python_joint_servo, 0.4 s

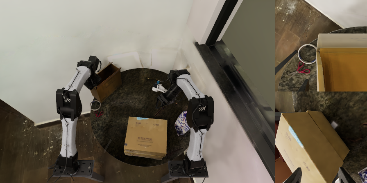R joints 10 120 100 -86 -32 -32, 325 -163 238, -32 49 -81, 50 -64 -59, 56. L joints -8 137 124 -71 -8 -58, 492 264 188, 13 13 -98, 76 -65 1, 39. Camera -116 -15 1114, 53 -2 -85, 0 -100 2
right.servo_j([0.166, 2.092, 1.750, -1.501, -0.566, -0.557])
right.gripper.move(0.056)
left.servo_j([-0.146, 2.399, 2.172, -1.238, -0.147, -1.007])
left.gripper.move(0.039)

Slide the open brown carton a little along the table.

right.gripper.move(0.057)
left.servo_j([-0.146, 2.399, 2.165, -1.232, -0.148, -1.003])
